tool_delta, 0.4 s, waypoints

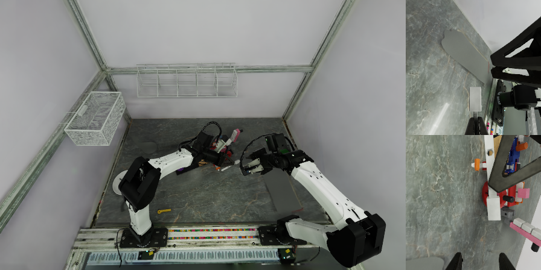R 228 676 396, -41 81 42, -35 -56 75, 36. L 142 690 397, 90 44 -6, 31 -72 -62, 3. Camera 871, 1 77 64, 100 -1 0

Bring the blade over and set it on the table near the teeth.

R519510491487507488501 L499497501501500499497
